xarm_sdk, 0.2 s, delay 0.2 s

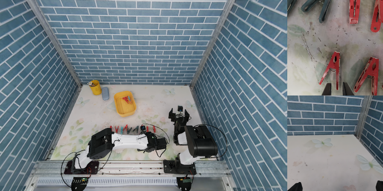R 359 -341 128, 97 -22 -13, -20 -97 11, 92. L 144 -71 36, 39 18 -91, 17 -98 -12, 16. Camera -127 -67 879, 64 -1 -77, 0 -100 1
right.set_servo_cartesian([358.9, -341.4, 128.3, 140.1, -80.0, 27.7])
right.set_gripper_position(850)
left.set_servo_cartesian([143.7, -70.7, 36.2, -172.6, -24.1, 7.0])
left.set_gripper_position(146)

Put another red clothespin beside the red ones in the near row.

right.set_servo_cartesian([358.8, -341.6, 128.3, 140.4, -80.1, 27.4])
left.set_servo_cartesian([139.9, -63.1, 23.0, -169.4, -23.4, 6.2])
left.set_gripper_position(159)
